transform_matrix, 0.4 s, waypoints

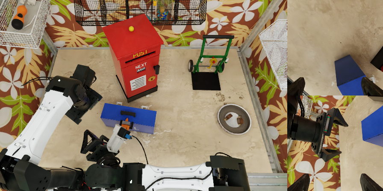R 150 195 227, 81 52 -26, 0 -44 -90, 78. L 277 260 171, 13 12 -98, 81 -59 4, 92. Camera -5 10 855, 45 2 -89, 1 -100 -2
right matrix: 0.581 0.003 0.814 0.150 -0.729 -0.443 0.522 0.195 0.362 -0.897 -0.255 0.227; gripper: 0.078
left matrix: 0.573 0.808 0.135 0.277 0.800 -0.588 0.121 0.260 0.177 0.038 -0.983 0.171; gripper: 0.092

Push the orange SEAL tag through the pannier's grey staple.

right matrix: 0.621 -0.112 0.776 0.202 -0.407 -0.892 0.197 0.140 0.670 -0.438 -0.600 0.199; gripper: 0.088
left matrix: 0.873 0.378 0.307 0.296 0.357 -0.926 0.125 0.327 0.331 0.001 -0.944 0.176
